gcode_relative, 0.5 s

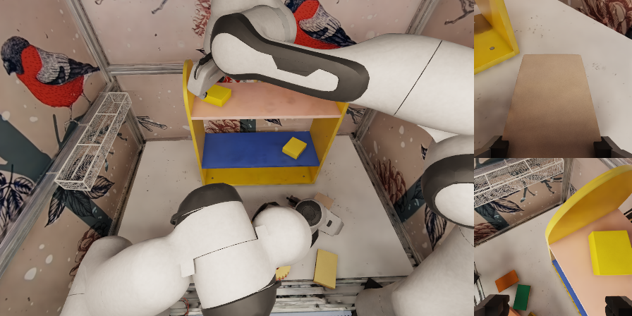R 465 137 543, 17 30 -94, 87 -50 0, 77. L 312 -219 82, 41 -37 -84, -63 -77 3, 57. Camera -88 73 894, 64 0 -77, -1 -100 -1

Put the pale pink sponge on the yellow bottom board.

T1 G91 G1 X0.0 Y0.0 Z0.0 A0.0 B0.0 C0.0 S77.9
T2 G91 G1 X5.9 Y20.5 Z-8.8 A2.5 B3.4 C6.7 S53.8
